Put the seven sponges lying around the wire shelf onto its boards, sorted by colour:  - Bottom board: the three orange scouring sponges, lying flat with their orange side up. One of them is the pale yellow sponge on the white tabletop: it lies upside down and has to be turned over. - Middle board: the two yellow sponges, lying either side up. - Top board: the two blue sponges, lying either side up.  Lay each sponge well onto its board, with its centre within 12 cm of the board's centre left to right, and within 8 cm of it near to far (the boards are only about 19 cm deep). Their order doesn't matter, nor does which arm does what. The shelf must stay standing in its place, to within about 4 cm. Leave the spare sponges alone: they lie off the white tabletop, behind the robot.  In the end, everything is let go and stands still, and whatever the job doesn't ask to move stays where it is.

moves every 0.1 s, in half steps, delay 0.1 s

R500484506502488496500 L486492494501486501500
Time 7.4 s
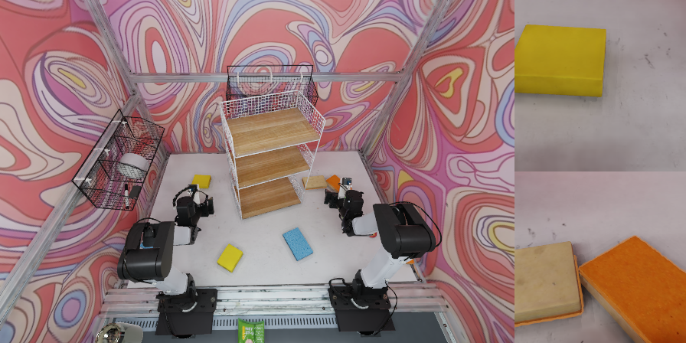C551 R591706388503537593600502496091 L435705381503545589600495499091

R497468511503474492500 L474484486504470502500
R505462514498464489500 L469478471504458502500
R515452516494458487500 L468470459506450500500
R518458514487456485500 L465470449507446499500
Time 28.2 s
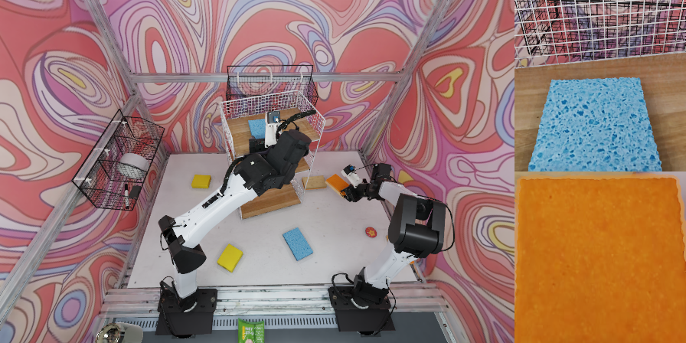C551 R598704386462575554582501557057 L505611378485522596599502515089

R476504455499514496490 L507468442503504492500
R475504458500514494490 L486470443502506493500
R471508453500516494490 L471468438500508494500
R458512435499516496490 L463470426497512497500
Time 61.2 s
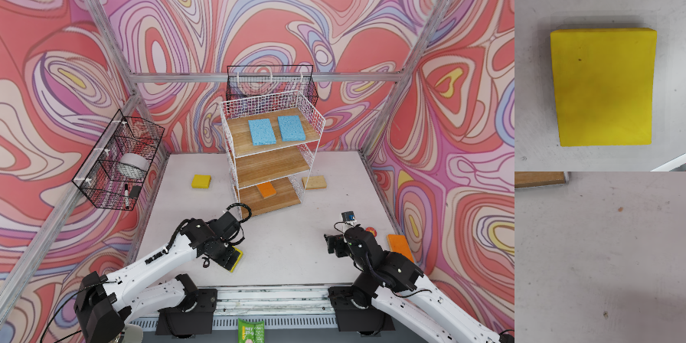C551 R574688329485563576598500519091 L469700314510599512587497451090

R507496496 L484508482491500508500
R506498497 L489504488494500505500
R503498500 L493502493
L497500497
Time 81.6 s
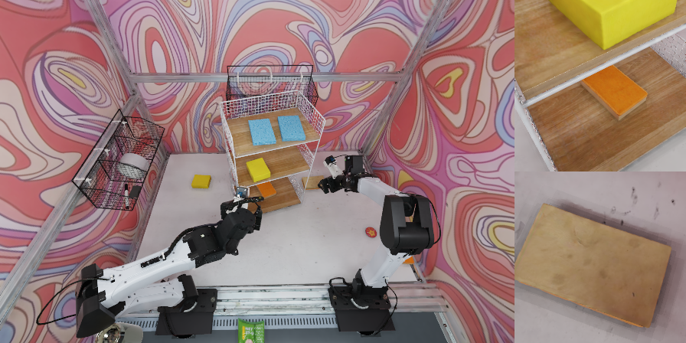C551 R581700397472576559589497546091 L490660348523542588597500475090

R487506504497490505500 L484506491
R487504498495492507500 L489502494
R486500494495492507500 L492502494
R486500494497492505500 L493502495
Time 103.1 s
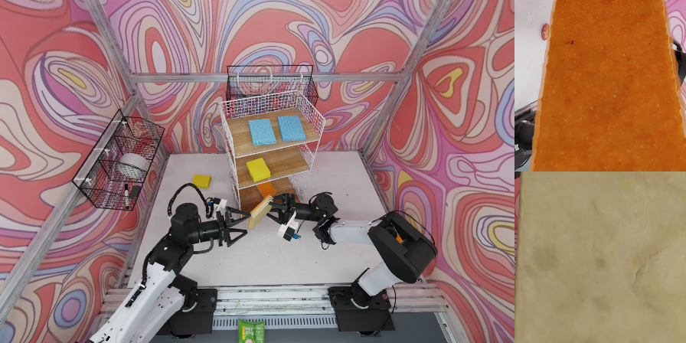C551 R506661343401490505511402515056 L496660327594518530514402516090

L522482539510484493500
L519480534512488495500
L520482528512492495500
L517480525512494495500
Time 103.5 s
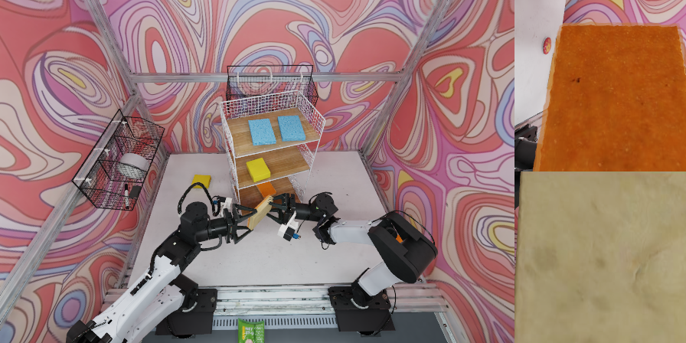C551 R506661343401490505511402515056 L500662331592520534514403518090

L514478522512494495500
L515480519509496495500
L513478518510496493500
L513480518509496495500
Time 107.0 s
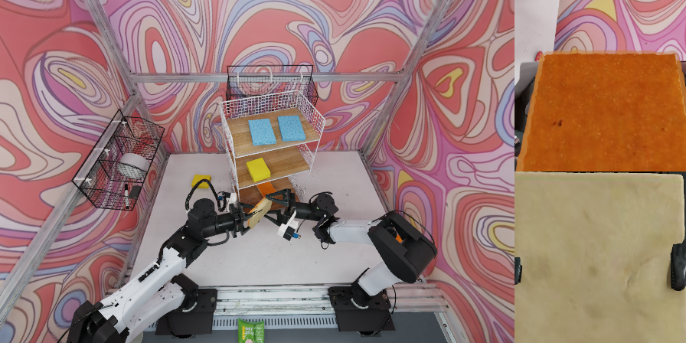C551 R506659343401488505512402514090 L504661336591518537512402516056

R566514487496496498500 L500508494
R583508490494500500500 L502508496
R563502492 L500506497
R563490492491506505500 L500506497
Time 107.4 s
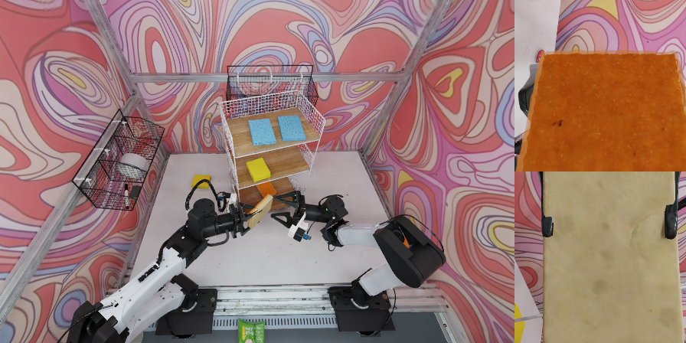C551 R516662343401490507511402518090 L504662335591518536513402516056

R567478494488512508500 L500504500
R564478496485514508500
R558470502482518510500
R551474506472522511500
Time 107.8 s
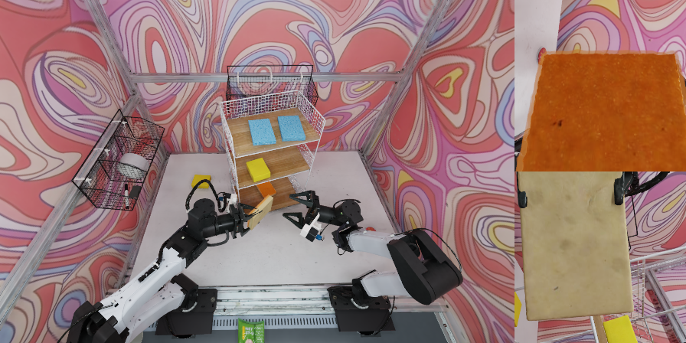C551 R526659342402487514516403521090 L504662335592519536513402516056

R550480511463528512500 L504510513508492509490
R549480518455532513500 L507520526516484518490
R544488528451532514500 L518536532520478531490
R542498535447534513500 L525546537519476539490
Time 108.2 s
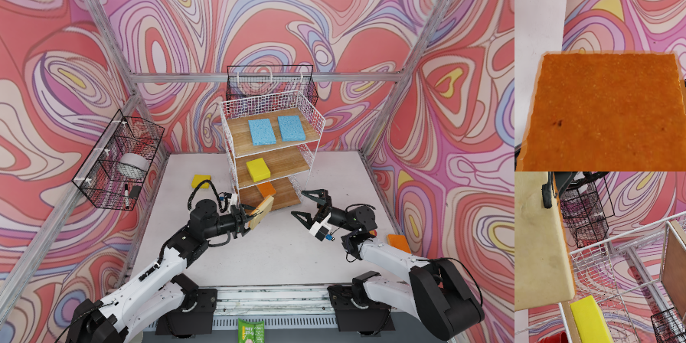C551 R533651341405481526526407527090 L505664335590521538518402513056

R542506538443534514500 L528548540520474546490
R543508536443534514500 L524546545523472549490
R543506536445536514500 L522548548526472550490
R543504536447536516500 L519550551526472550490
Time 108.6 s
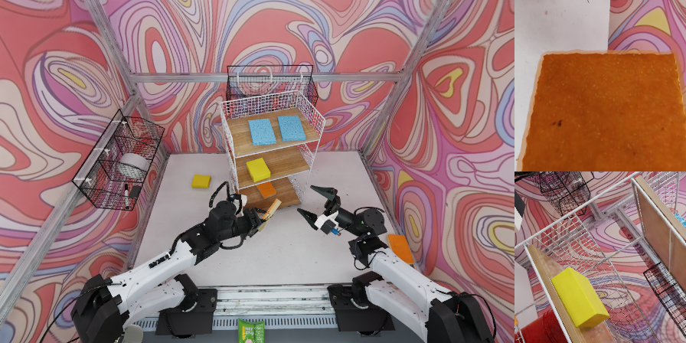C551 R539648343412481543537417541090 L511672338582537544538408507056

R543496536450536516500 L516550553527472551490
R544490533451534517500 L517546555527472551490
R542490529451534517500 L517542558528472550490
R544494525452532516500 L515540559528472550490
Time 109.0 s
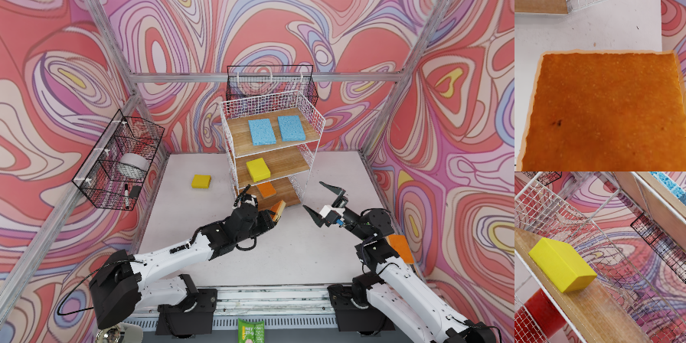C551 R545645345421485559551430550090 L516681342567551554560420501056

R546494521452532516500 L512542559527472551490
R544498519452532516500 L511542560527474551490
R543496515455532516500 L511544560528474553490
R546494512457532515500 L510548559528476553490
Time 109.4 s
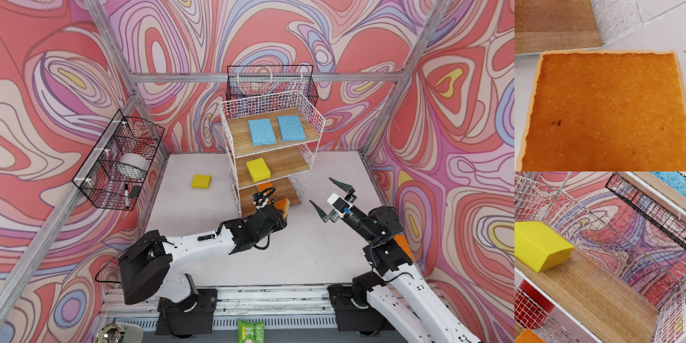C551 R552642347432492573564446554090 L521688350550558564577436498056

R545494508458530516500 L508550557530476554490
R545492505460530515500 L507548556530476554490
R545492502461530516500 L507548561528476555490
R547492501461530516500 L506550564528478555490
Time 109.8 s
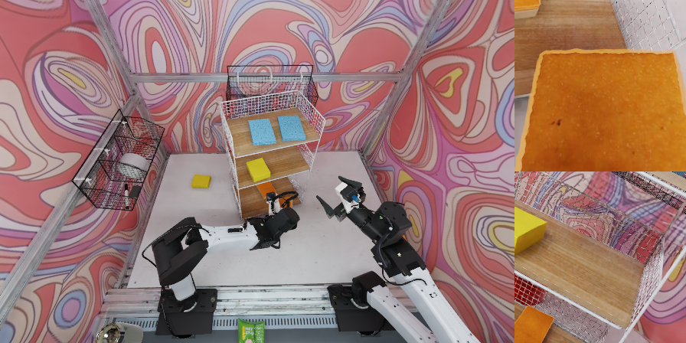C551 R558640347443503582576462553090 L526696357531560574590457497056

R543494499464528514500 L503552570524480554490
R538500498465526512500 L499554568520482552490
R530504500470520508500 L494546559516484545490
R528508502471520507500 L488540565512486540490
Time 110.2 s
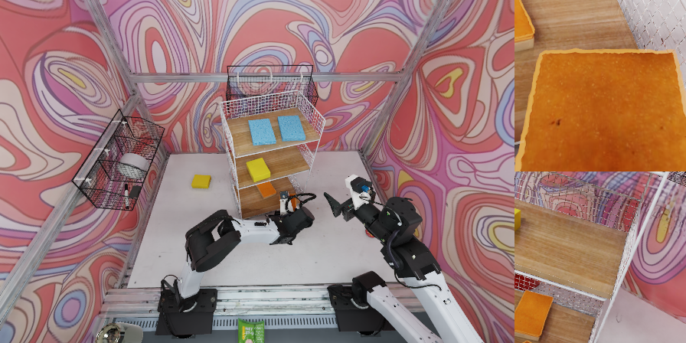C551 R563638346453513588584476548090 L532704366515558580597477499056

R527502503474518507500 L480538577509484537490
R528496502475520509500 L478540589508484536490
R523494501484516506500 L472534565505486530490
R523494501484516506500 L470536554503488527490
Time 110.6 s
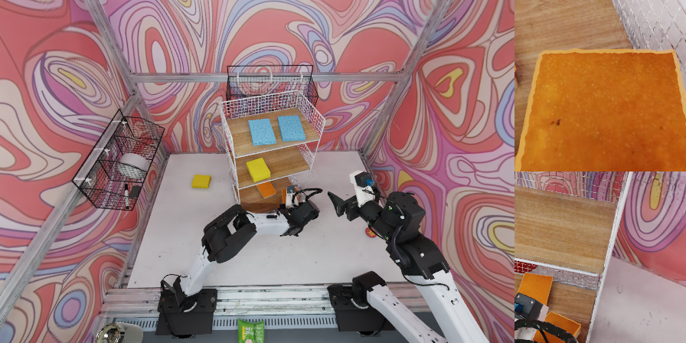C551 R567638345460523589589485544090 L535708378506556583599488501056

R523494501484516506500 L473534548500490524490
R524490503485516508500 L480534553502490520490
R521490503487514506500 L475534547500490518490
R520492501487514506500 L471538537499492517490
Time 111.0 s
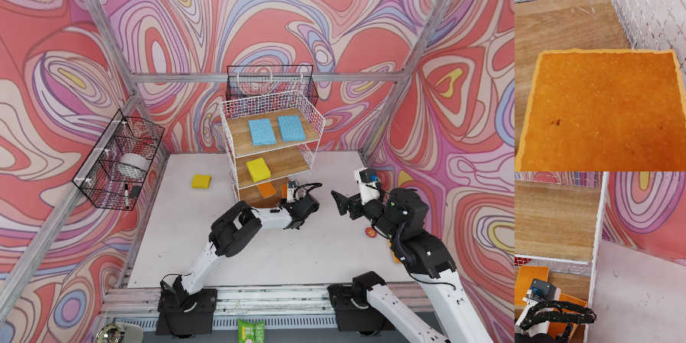C551 R569637345465529589592491539090 L535711386501556583600493503056

R517492501487512504500 L476536527498492515490
R515492502490512504500 L478534523498494513490
R515494502490512504500 L481532520499494511490
R515496502491510502500 L479532516499494511490
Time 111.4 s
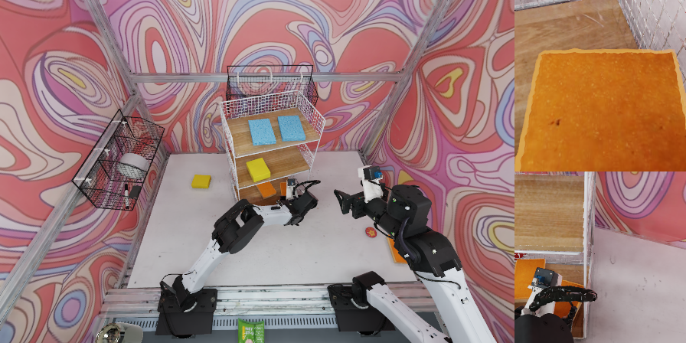C551 R571637344469534589594496534090 L534714390499556583600496504056

R514494501491510502500 L483532518498494510490
R514494501490508501500 L483530518500494508490
R513494502490508501500 L481530517498494507490
R510494502494506500500 L479528513498494507490
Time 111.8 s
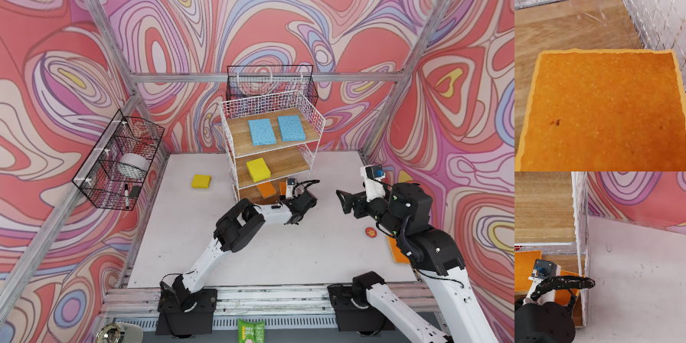C551 R573637343472538588595499531090 L534716392498557582600498504056

R505496503 L481524509498494507490
R504494504 L487520506500494506525
R504492504 L487518504500494506525
R503490506 L487518504500494506522
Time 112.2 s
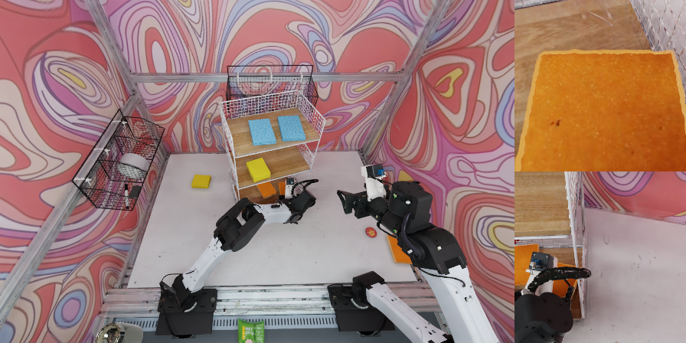C551 R574638343473541587596500529090 L533716393497557582600498505068

R503490506 L486522502498494507500
R501492504 L486520502500494506500
R501494504 L484512501500494506500
R500496503 L484508501500496506500
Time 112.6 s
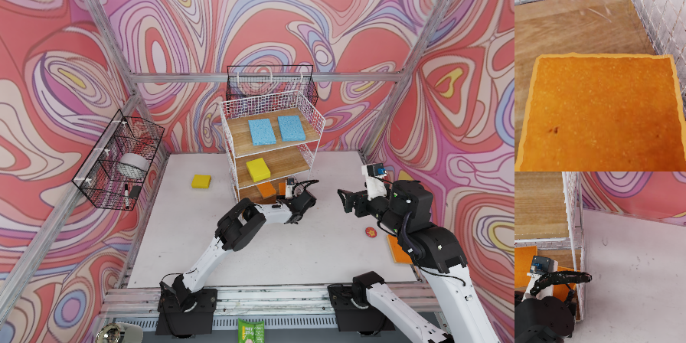C551 R574637343474541587596500529090 L533718393496557582600499505080

R500496503 L486508499
R499496501 L489508499
R499496501 L490508498
R499496501 L493508498
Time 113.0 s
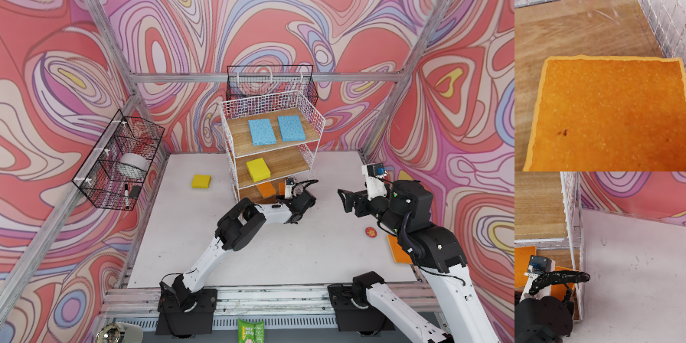C551 R574637344474541588596500528090 L532718393495556582600499507080

R499496501 L495508497
R499496501 L495508497
L496508498
L496508498
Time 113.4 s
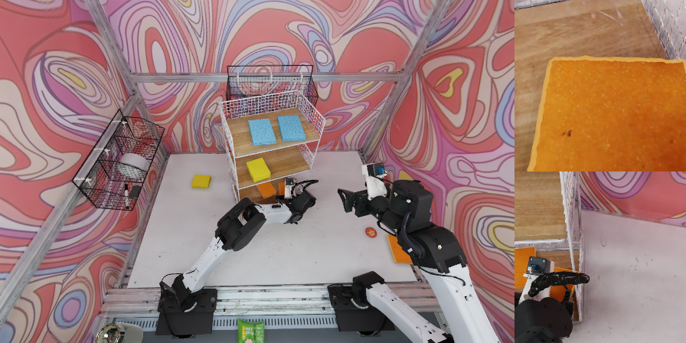C551 R574637344474540588596500528090 L532718393494556583600500507080

L496508498
L496508498
L496508498
L496508498
L496508498
L497508497
L498498480500498500500
L501486462500498497500
L502476436
L503466414499498499500
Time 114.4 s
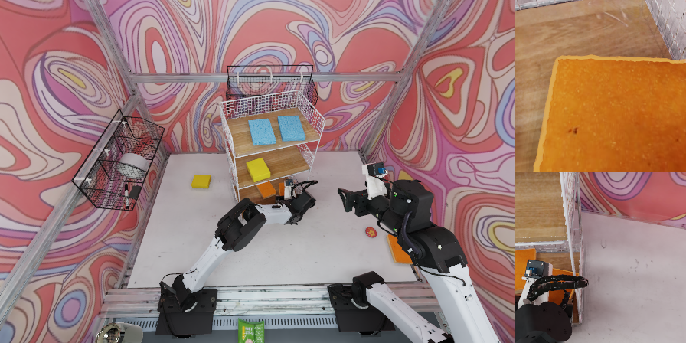C551 R574636344474540588596500528091 L531718392493555583600499509080

L498458399497500497511
L493452396497502497511
L489446407499502493506
L476444422502500490500
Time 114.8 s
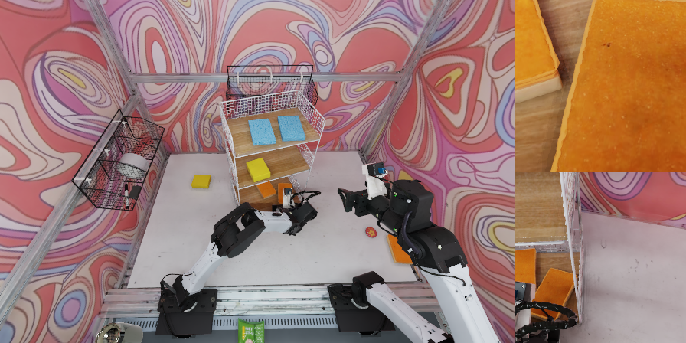C551 R574636344474540588596500528091 L527718379489557582599506510090

L471430438508496482500
L463420444511494477500
L486420464514496474500
L485424468517496474500
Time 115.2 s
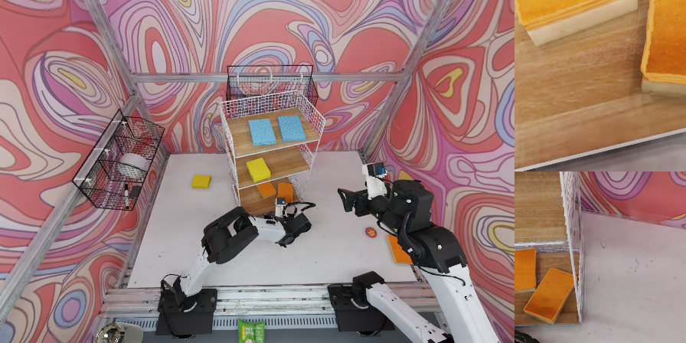C551 R574636344474540588596500528091 L516718367485560579599512509090

L478430469517496474500
L461432460518494475500
L483428475518496473500
L485428481520496471500
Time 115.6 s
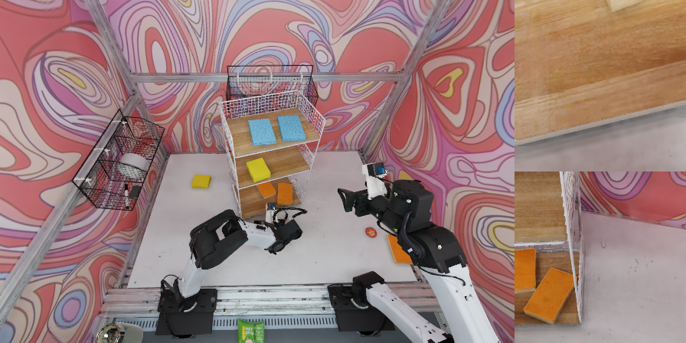C551 R574636344474540588596500528091 L506717360483560578598514511090

L478434482520496471500
L460440474518494475500
L480442483518496475500
L479442489520496474500
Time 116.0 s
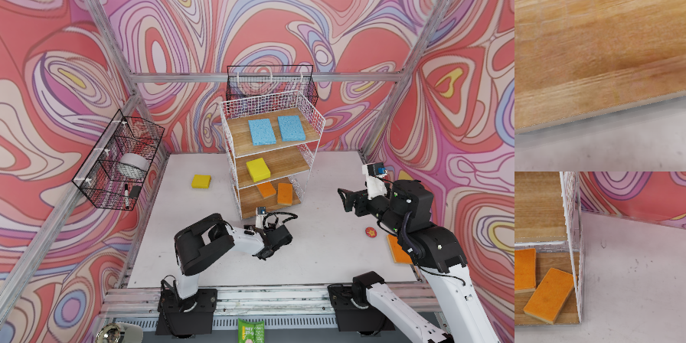C551 R574636344474540588596500528091 L496716355482559579598513512090

L469446490520496474500
L451450485518496475500
L475448496518496475500
L474448504518496475500
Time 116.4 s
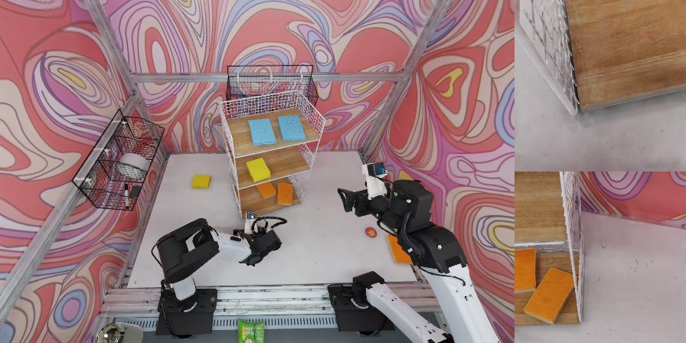C551 R574636344474540588596500528091 L485715350482558579598512513090

L468450507520496477500
L450454502520496477500
L447452513520496477500
L449450527521496476500
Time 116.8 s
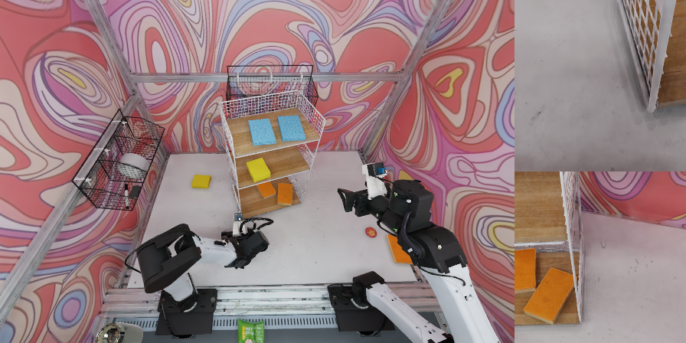C551 R574636344474540588596500528091 L473714348480557580598511516090

L453452534521496476500
L463454549520496477500
L473454562519498480500
L478452574519498480500
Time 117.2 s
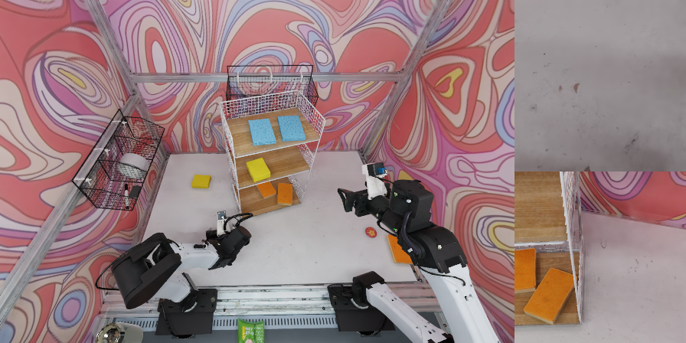C551 R574636344474540588596500528091 L458712351474555579596510525090

L494452565521502481500
L500452572519502483500
L500454584519502483500
L491454597521498484500
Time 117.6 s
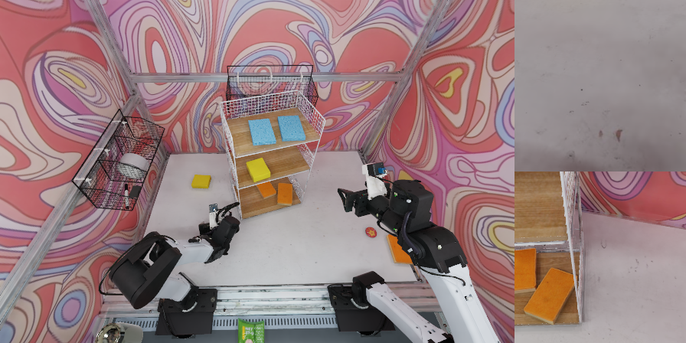C551 R574636344474540588596500529091 L449712357468555578595511531090

L507444588524502481500
L515438594526506482500
L511436603528506483500
L499440616528502483500
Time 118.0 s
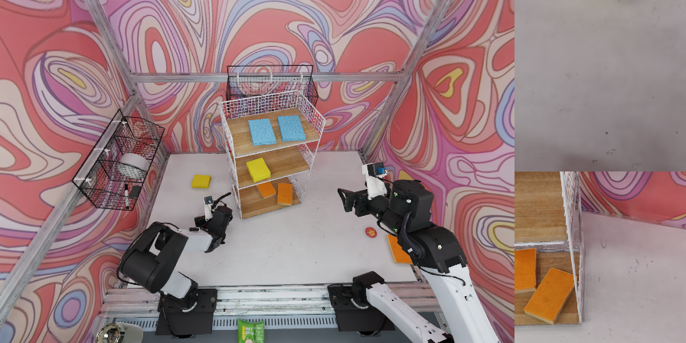C551 R574636344474540588596500529091 L443712366464556575593512535090

L509440597529504485500
L510436598529506485500
L507436604530506486500
L500436613530504486500
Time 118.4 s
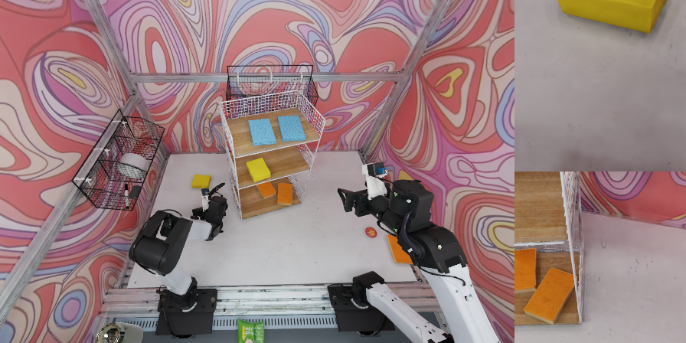C551 R574636344474540588596500529091 L438713375462556573592512538090

L506436597533504486500
L514432587533506486500
L516432580532506488500
L513432580532506488500
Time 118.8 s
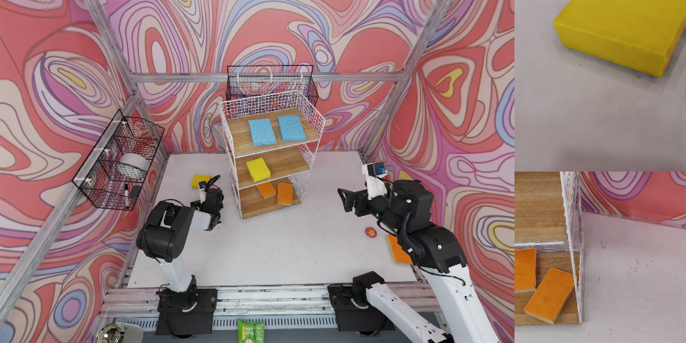C551 R574636344474540588596500529091 L434714384461556573591511540090

L512432576532506488500
L516432569532506488500
L519432561530506489500
L521430559532506490500
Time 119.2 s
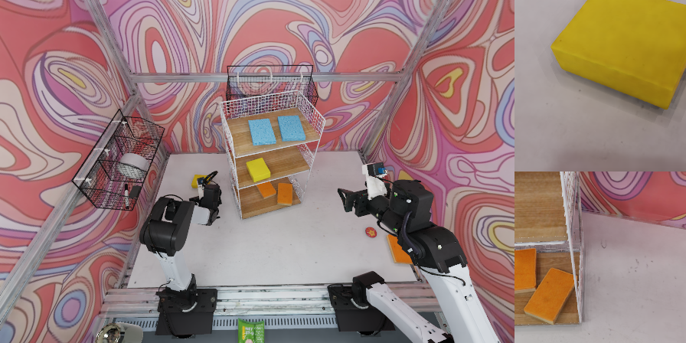C551 R574636344474540588596500529091 L432714389461556573591510541090

L518430559532506490500
L517432560532504490500
L515432562532504488500
L518430559532504488500
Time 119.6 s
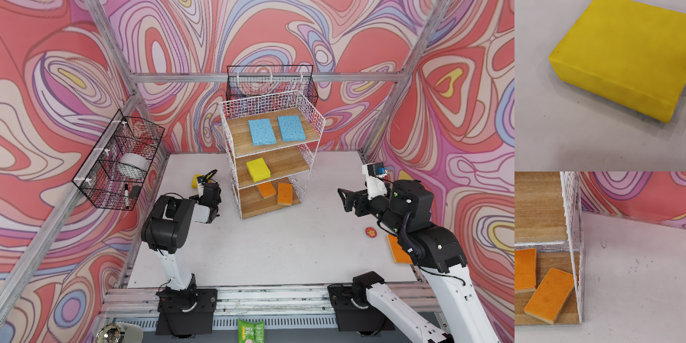C551 R574636344474540588596500529091 L431714391460555573591511541090

L520430555532504488500
L523430549532506490500
L523432547530506489500
L524432545530506489500
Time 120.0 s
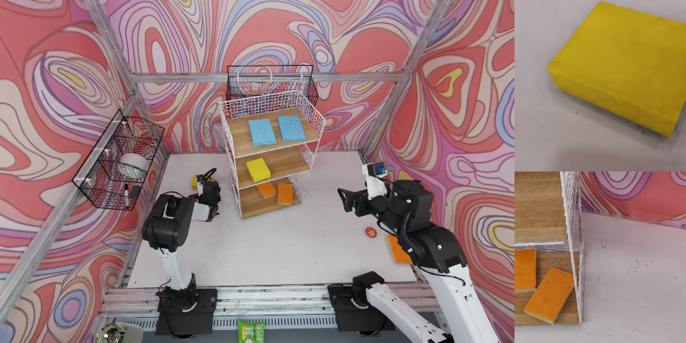C551 R574636344474540588596500529091 L430714393460555573590510542090

L523432544530506489500
L520434541529504490500
L517444531523504493500
L512456519517502495500
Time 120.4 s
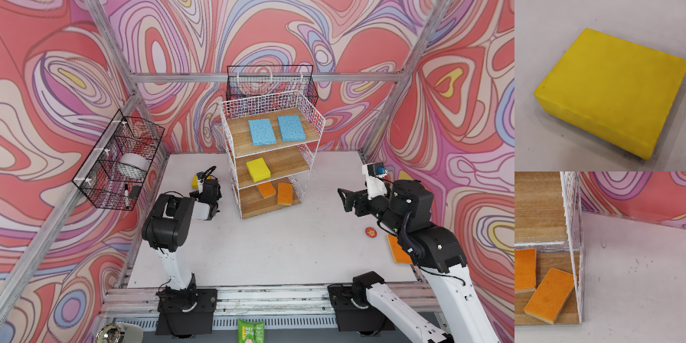C551 R574636344474540588596500529091 L432710396463551577591505540090

L507468510513500496500
L504478504509500498500
L504492502
hold
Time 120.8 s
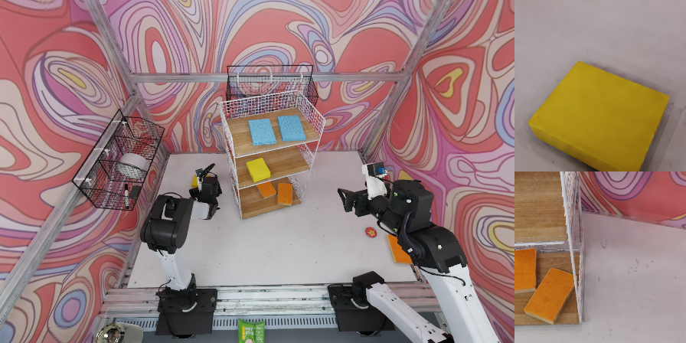C551 R574636344474540588596500529091 L432705398464547581591501540090

L501504499
L500504497
L497504497
L499504499
L497504497
L497504497
L499504499
L499504499
L499504499
L493510517499502501460
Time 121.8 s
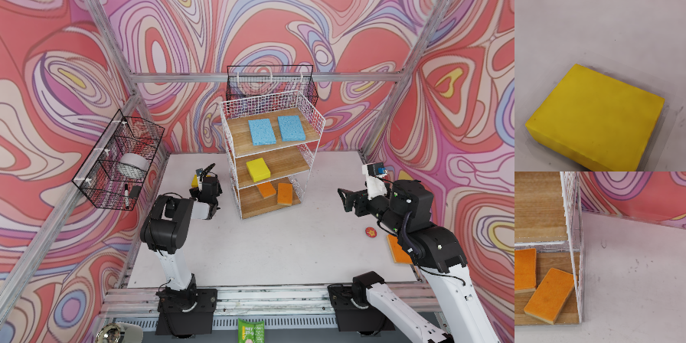C551 R574636344474540588596500529091 L433705399464546581592500540090

L487514536499502501460
L475520562500502500468
L463532576501500501488
L464536565501500501494
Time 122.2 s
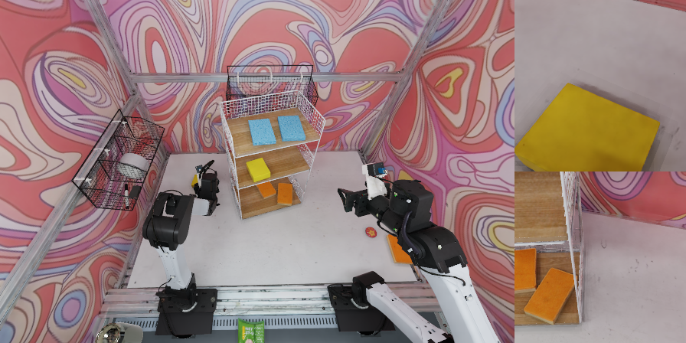C551 R574636344474540588596500529091 L431704405465545582592499540043

L469548555
L475556550
L480562537499502501500
L486566520496502501500
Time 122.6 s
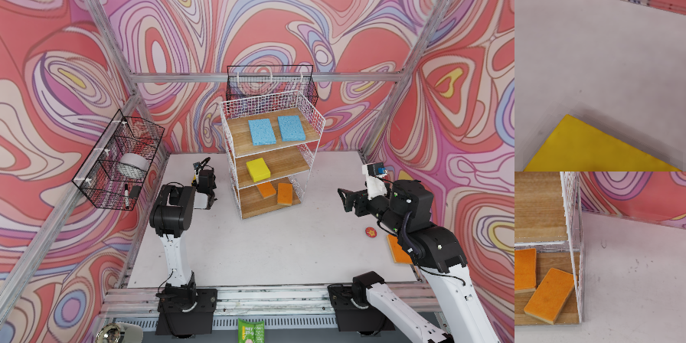C551 R574636344474540588596500529091 L426711413464545582591499541040

L494556508
L497546505497502503500
L496534504
L494530503
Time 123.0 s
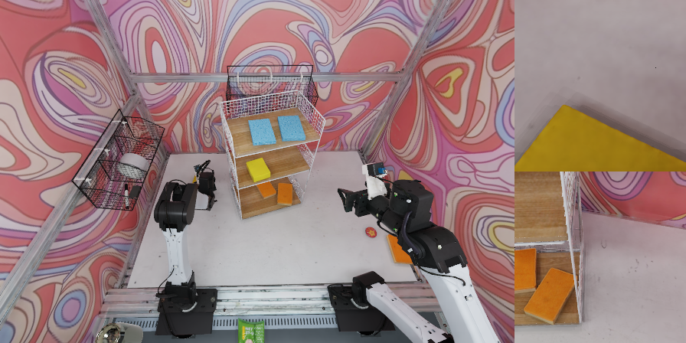C551 R574636344474540588596500529091 L425716414464545582591499541040

L486526496496502501500
L476522492499504501500
L457524479
L444526467
